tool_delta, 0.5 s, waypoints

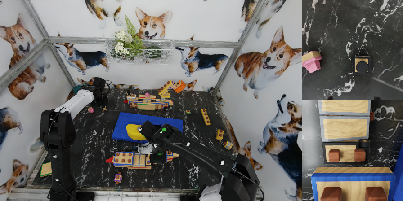R 36 681 233, -10 99 4, 1 -4 100, 63. L -325 700 575, -22 87 44, 93 4 38, 39. Camera 803, 2 76 65, 100 -2 0

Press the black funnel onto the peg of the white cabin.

R500495501503500500459 L505507512495502498499
